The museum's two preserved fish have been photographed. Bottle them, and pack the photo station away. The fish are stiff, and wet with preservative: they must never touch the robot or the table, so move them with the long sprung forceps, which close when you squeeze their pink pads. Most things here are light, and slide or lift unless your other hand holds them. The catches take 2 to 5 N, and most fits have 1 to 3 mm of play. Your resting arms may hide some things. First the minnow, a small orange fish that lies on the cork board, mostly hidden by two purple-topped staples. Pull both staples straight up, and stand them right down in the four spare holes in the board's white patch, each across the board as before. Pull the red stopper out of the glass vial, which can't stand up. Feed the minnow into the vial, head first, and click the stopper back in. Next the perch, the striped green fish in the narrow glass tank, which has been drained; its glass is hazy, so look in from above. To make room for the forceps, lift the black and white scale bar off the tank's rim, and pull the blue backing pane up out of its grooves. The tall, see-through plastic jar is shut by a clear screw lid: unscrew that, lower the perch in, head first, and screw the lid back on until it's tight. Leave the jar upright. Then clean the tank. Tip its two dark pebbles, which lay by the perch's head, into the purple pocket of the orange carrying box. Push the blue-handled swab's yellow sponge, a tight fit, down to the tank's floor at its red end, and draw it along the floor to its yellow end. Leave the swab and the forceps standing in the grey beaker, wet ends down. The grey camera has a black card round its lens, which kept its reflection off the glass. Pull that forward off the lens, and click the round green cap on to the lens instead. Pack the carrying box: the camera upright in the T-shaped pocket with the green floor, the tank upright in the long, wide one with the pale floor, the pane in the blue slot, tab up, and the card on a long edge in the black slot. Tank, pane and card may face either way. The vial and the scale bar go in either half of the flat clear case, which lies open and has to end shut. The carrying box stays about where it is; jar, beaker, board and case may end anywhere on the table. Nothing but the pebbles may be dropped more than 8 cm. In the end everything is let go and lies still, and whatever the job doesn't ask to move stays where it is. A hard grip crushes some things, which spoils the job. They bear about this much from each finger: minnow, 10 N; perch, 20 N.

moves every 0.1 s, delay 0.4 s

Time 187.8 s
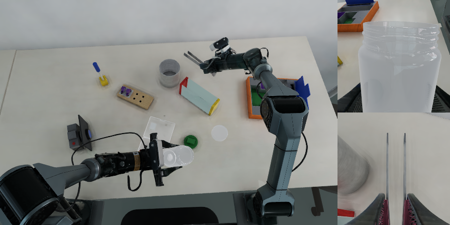C567 R533697388435566538570534562024 L506685290589542519513517402063

R501463493489517512500
R500464492490516512500
R500465492490516512500
R500466492490517512500
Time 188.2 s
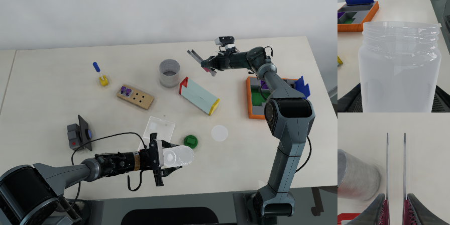C567 R534691385435566539576550541024 L506685290589542519513517402063

R500466491489517512500
R500466491489517512500
R500467491490517512500
R500467490490517512500
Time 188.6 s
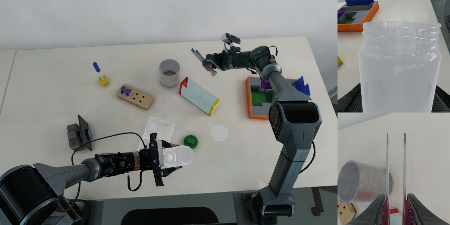C567 R535685382436565540575563517024 L506685290589542519513517402063

R501468490490517512500
R501468491490517512500
R501469490490517512500
R500470489490517512500
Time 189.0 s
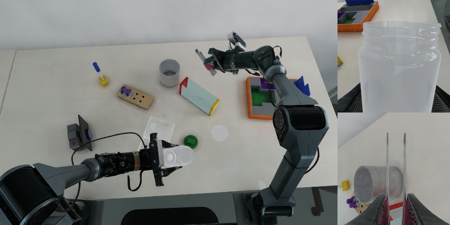C567 R535680378437566541569572491024 L506685290589542519513517402063

R500471489490517512500
R500471489490517512500
R501471489490517512500
R501472489490517512500
